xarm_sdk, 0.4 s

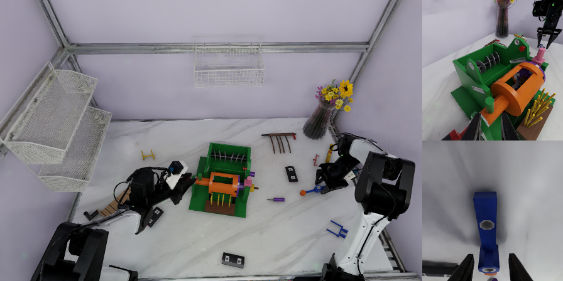R 343 -386 28, -6 24 -97, -97 -22 1, 37. L 322 118 148, 57 -78 -26, -81 -59 -3, 23. Camera -116 60 878, 64 -2 -77, -2 -100 0
right.set_servo_cartesian([343.5, -385.7, 27.7, 179.6, 14.2, -77.2])
right.set_gripper_position(325)
left.set_servo_cartesian([322.5, 117.9, 147.7, -174.2, -74.7, -59.4])
left.set_gripper_position(206)

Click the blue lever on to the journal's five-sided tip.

right.set_servo_cartesian([343.6, -381.3, 25.2, 179.9, 15.1, -77.3])
right.set_gripper_position(335)
left.set_servo_cartesian([322.5, 117.9, 147.8, -174.0, -74.7, -59.7])
left.set_gripper_position(211)
